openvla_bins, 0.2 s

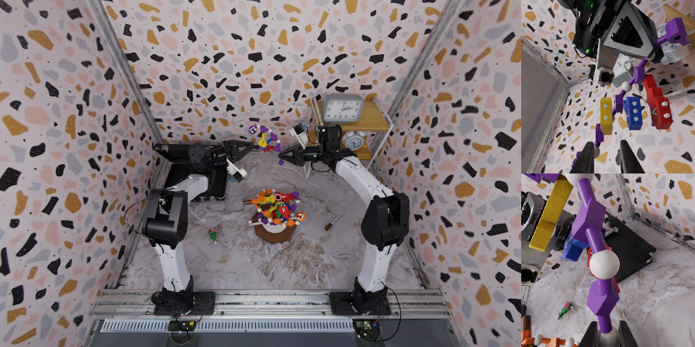R 85 -72 839, -93 1 38, 34 -39 85, 15. L -38 -101 791, 95 -30 1, 4 16 99, 23. Camera 879, 2 -64 -77

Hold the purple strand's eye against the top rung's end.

128 128 128 128 127 128 0 132 126 129 128 127 126 61
